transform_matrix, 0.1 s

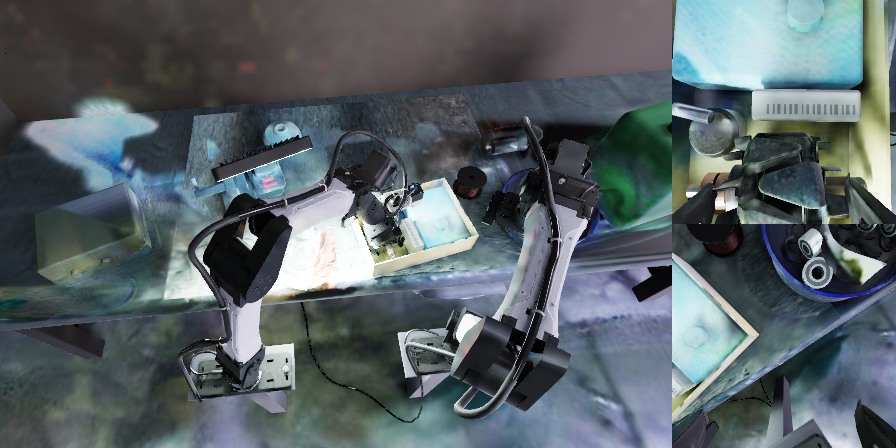R 184 -350 215, 34 -23 -91, -55 -84 1, 91. L 287 -122 95, 13 -48 -87, -97 -23 -1, 79. Camera -177 32 854, 54 -3 -84, -10 -100 -2
right matrix: 0.763 -0.548 0.342 0.184 -0.497 -0.836 -0.232 -0.350 0.413 0.007 -0.911 0.215; gripper: 0.091
left matrix: 0.190 -0.974 0.125 0.287 -0.846 -0.227 -0.483 -0.122 0.499 -0.014 -0.866 0.095; gripper: 0.079

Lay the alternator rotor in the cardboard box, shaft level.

right matrix: 0.764 -0.548 0.342 0.184 -0.496 -0.836 -0.232 -0.350 0.413 0.008 -0.911 0.215; gripper: 0.092
left matrix: 0.143 -0.982 0.120 0.289 -0.808 -0.186 -0.559 -0.134 0.572 -0.017 -0.820 0.115; gripper: 0.038
